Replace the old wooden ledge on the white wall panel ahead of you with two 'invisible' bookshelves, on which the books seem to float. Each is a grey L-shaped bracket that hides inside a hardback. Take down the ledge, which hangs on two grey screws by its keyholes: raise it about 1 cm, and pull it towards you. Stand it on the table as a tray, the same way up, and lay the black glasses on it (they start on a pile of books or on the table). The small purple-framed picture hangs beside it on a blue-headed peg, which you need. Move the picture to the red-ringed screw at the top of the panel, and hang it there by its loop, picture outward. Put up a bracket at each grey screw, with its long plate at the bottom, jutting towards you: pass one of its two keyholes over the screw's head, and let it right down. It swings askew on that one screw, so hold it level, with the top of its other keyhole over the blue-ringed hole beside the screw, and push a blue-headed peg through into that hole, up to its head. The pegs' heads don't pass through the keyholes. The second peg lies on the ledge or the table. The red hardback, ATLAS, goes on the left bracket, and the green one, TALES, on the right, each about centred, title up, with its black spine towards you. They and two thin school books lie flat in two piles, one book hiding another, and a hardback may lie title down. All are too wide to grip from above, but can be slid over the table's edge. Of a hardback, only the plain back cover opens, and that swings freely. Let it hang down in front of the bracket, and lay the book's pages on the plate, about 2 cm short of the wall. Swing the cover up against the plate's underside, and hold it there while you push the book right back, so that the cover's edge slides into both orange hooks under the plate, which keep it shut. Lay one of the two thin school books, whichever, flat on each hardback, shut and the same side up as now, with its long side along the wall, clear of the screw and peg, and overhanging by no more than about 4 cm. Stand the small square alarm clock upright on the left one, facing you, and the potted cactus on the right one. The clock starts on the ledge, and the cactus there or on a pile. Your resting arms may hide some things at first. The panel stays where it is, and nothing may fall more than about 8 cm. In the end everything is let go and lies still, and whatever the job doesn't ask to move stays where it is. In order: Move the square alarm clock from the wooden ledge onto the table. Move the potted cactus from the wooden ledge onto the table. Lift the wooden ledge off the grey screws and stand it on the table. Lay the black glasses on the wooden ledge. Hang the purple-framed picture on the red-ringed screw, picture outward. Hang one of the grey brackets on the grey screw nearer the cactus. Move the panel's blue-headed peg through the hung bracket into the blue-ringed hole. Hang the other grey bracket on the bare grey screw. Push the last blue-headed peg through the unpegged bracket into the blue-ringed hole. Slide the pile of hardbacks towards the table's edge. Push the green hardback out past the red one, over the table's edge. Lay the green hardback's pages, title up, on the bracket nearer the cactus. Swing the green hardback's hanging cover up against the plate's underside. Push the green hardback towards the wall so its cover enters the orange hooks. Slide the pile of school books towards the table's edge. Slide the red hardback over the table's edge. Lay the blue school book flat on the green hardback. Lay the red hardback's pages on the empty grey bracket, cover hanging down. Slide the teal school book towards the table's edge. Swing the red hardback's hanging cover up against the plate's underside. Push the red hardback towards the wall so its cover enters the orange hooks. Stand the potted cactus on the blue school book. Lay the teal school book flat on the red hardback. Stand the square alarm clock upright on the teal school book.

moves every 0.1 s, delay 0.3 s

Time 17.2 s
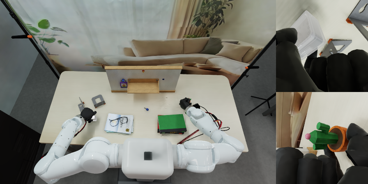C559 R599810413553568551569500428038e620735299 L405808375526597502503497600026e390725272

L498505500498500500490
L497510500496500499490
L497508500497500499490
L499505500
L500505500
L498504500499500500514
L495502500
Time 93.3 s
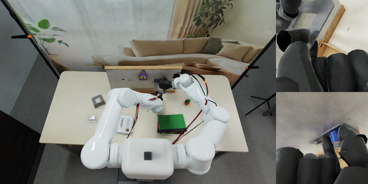C559 R545774439507572569599488502026e605719336 L532783418532502595499600499007e476688351

R502503498 L503495501501500499511
R502503498 L501494503502499499505
R502503498 L500494505
R501503498 L501495505
R500502498 L501495505
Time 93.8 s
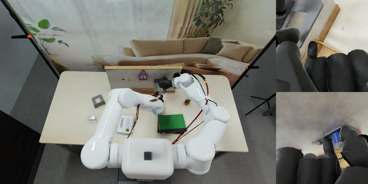C559 R545773439506572570599489503027e605719336 L533784416532503595499600498023e477689351

R500502499 L501494505
L500495505
L500496504
L500498503
L500498501
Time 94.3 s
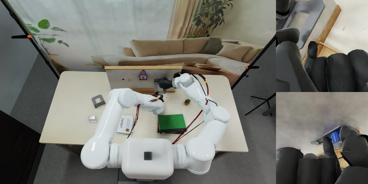C559 R546774439506572569599489503027e606719336 L533783416532502595499600499023e477689351

L500499500
hold
hold
hold
hold
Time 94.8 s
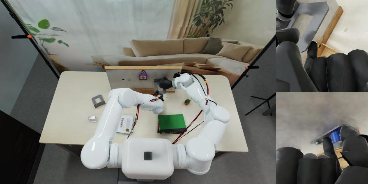C559 R546774439506572569599489503027e607718335 L533782417532501595499600499023e476688351

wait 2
R504490490 L499500485
R507479480 L498500471
R516474480 L490499468
R521475483 L481495473
R525476485 L476492476
R515483492 L487496483
R508482488496503504500 L481501491497496496500e487494502
R505478480491505509500 L470502494496491492500e475499505
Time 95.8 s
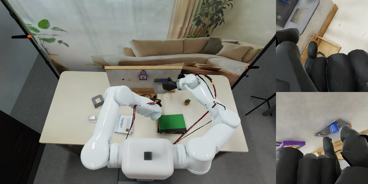C559 R554764429506573568599489503027e616715328 L526780404531500595499600500023e471684352

R506483488495503506500 L477502497498494496500
R501490489493504506500 L484507499497492493500
R496491484488507510500 L480511503495488489500
R495491485488508510500 L474513505495486488500
R495494485487508510500 L476511505496487487500e473513502
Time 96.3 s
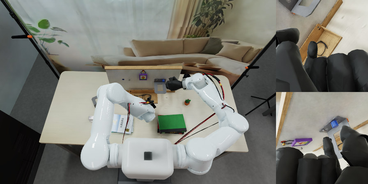C559 R555757422501581559600501497027e621712322 L517780402521501598510599497023e461683354

R494496486487508510500 L475511504495487486500e474511500
R494498487487508509500 L475510505496487487500
R493500487487508509500 L474511504496486487500
R493501488487509509500 L476510503496487486500
R493502488487509509500 L475509504497487486500
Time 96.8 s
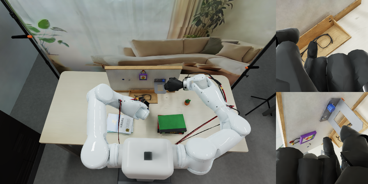C559 R552754414491593537596517479027e623714319 L502785405497506600535594495023e445690354

R493502488487509509500 L476508503497486487500e477509494
R494503488487509509500 L476507502497486487500e480507493
R494503489487509508500 L476505504498487487500
R494504490486509508500 L475507503497486487500
R494503490487509508500e504496496 L477506503498486487500
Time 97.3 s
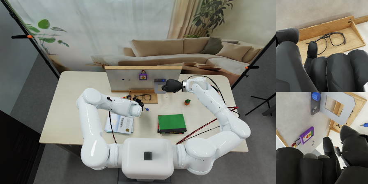C559 R547755408478596515587527458027e623716316 L489788408475514596557582503023e430697351

R495504491487510507500e504495496 L477505503498486487500
R496505491486510506500 L477504503498486487500
R495503491487510507500 L478503503499486487500
R495505491487510507500 L479504503499485486500
R496505491486510507500 L480504502498486486500
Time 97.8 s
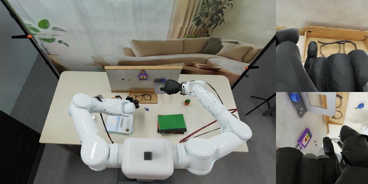C559 R544756403464593496572525436027e624717314 L476791410456526586572567517023e418702345

R496505492486510507500 L480503503499486487500
R497504493487510506500 L480503503499485487505
R496504493487510506500 L481504502499486487505
R496503494487511506500 L482503502499486487500
R497503494486511506500 L482503502499486487500
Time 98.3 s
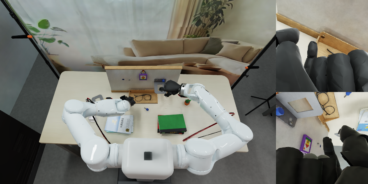C559 R541758400448584482555516418027e625717312 L466792411443541571580548536024e409707338

R497503494486511506500 L483502502499486487500
R497502495487511505500 L483503502499486487500
R496501495487511505500 L484503502500486486500
R496499496487511506500 L484503501500486487500
R497499497487511506500 L484503501499486487500
